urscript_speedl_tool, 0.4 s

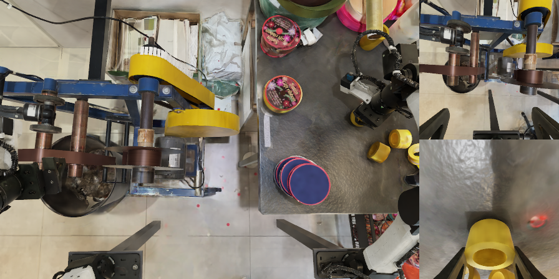R 435 802 187, 6 100 -7, 71 1 70, 50. L -342 590 36, 1 90 43, 100 -3 4, 94. Camera 843, 0 99 14, 100 0 0

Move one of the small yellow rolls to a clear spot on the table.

speedl(in_tool([0.000, -0.001, 0.003, 0.00, 0.00, 0.00]), a=5) # right
rq_move(131) # right
speedl(in_tool([0.000, 0.000, 0.000, 0.00, 0.00, 0.00]), a=5) # left
rq_move(0) # left
